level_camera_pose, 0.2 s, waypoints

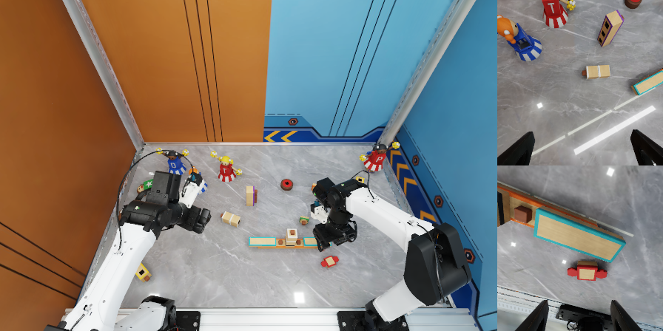R 261 795 331, 0 98 -18, 94 6 35, 61. L -161 680 387, 27 83 49, 90 -3 -44, 93. Camera 883, 0 77 64, 100 0 0
R565699333500598482594506535061 L460670347527583549590497456093

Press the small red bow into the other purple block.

R568703330507597478594501534062 L459669347525582551590499457093
